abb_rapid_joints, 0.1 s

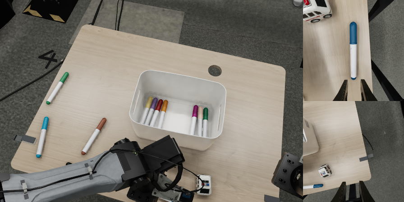R joints -14 72 79 -76 -1 -2, 255 -289 234, 36 -8 -93, -20 -98 1, 22. L joints -49 89 59 -51 10 47, 171 -12 74, -3 -23 -97, -99 12 0, 22. Camera 61 -35 807, 44 12 -89, 27 -96 0
T_ROB_R: MoveAbsJ [-13.6,71.7,79.4,-75.9,-0.5,-1.7], vmax, fine, tool0;
T_ROB_R: g_MoveTo 21.9;
T_ROB_L: MoveAbsJ [-49.2,89.0,59.2,-51.2,9.7,46.6], vmax, fine, tool0;
T_ROB_L: g_MoveTo 22.1;

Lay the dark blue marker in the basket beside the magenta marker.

T_ROB_R: g_MoveTo 21.3;
T_ROB_L: MoveAbsJ [-49.8,91.0,55.8,-45.0,9.9,45.9], vmax, fine, tool0;
T_ROB_L: g_MoveTo 39.8;
